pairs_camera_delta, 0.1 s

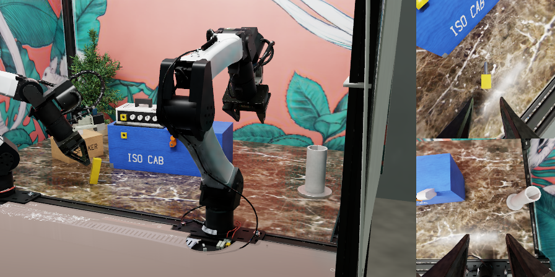R 105 -52 1261, 21 65 73, 93 10 -35, 59. L -345 58 1402, 48 76 43, 40 25 -88, 45. Camera 518, 0 -96 -27

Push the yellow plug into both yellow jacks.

R: position x=+0 y=+0 z=+0 grip=+1 | L: position x=+12 y=+11 z=+8 rotation rx=+0.1 ry=+0.5 rz=-0.2 grip=-1
